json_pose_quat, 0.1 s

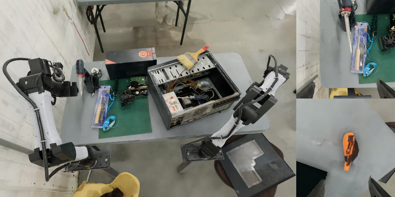R 263 -630 121, 9 -11 -99, -76 -65 0, 61. L 268 355 307, 46 -1 -89, -1 -100 0, 92. Camera -187 -2 979, 50 -3 -87, -7 -100 -1
{"right": {"position": [0.263, -0.630, 0.121], "rotation": [0.033, 0.905, -0.419, 0.065], "gripper": 0.061}, "left": {"position": [0.268, 0.355, 0.307], "rotation": [0.002, 0.972, -0.003, 0.237], "gripper": 0.092}}

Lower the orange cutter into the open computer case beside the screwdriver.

{"right": {"position": [0.264, -0.633, 0.114], "rotation": [0.035, 0.904, -0.420, 0.067], "gripper": 0.062}, "left": {"rotation": [0.002, 0.971, -0.003, 0.237]}}
